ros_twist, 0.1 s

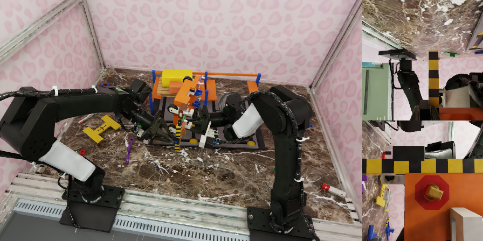R 242 40 164, -31 95 5, -3 -6 100, 31. L 172 69 150, -14 -82 -55, 98 -19 3, 12. Camera -278 -32 746, 67 10 -74, 15 -99 0

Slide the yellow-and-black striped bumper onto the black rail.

right_twist: {linear: {x: 0.000, y: 0.000, z: 0.000}, angular: {x: 0.00, y: 0.00, z: 0.00}}
right_gripper: {position: 0.000}
left_twist: {linear: {x: 0.003, y: -0.004, z: 0.030}, angular: {x: 0.00, y: 0.00, z: 0.00}}
left_gripper: {position: 0.000}
